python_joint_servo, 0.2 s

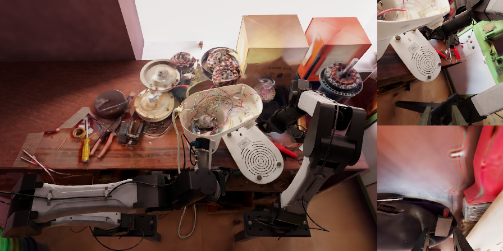R joints -13 111 70 -43 -15 118, 364 -293 42, 15 23 -96, -75 66 4, 30. L joints -81 60 42 -15 -22 -64, 114 -69 232, 49 -71 -51, -30 -69 66, 27. Camera -93 20 858, 50 2 -87, 0 -100 -2
right.servo_j([-0.234, 1.944, 1.225, -0.751, -0.265, 2.068])
right.gripper.move(0.030)
left.servo_j([-1.413, 1.052, 0.737, -0.268, -0.391, -1.123])
left.gripper.move(0.027)

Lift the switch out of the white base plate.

right.servo_j([-0.234, 1.986, 1.226, -0.752, -0.264, 2.073])
left.gripper.move(0.026)
